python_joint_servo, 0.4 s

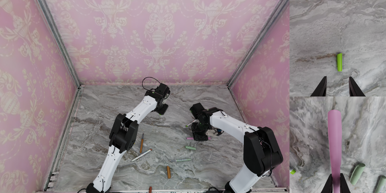R joints 19 101 67 -56 0 110, 290 -202 44, 0 1 -100, -100 1 0, 10. L joints -34 139 125 -51 1 2, 474 -13 62, 34 -24 -91, -58 -81 0, 34. Camera -93 111 891, 63 -3 -78, -2 -100 2
right.servo_j([0.339, 1.759, 1.175, -0.977, -0.003, 1.916])
right.gripper.move(0.010)
left.servo_j([-0.586, 2.426, 2.180, -0.897, 0.023, 0.043])
left.gripper.move(0.034)

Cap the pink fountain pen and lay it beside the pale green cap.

right.servo_j([0.339, 1.754, 1.178, -0.983, 0.001, 1.908])
right.gripper.move(0.004)
left.servo_j([-0.594, 2.496, 2.222, -0.867, 0.009, 0.015])
left.gripper.move(0.033)
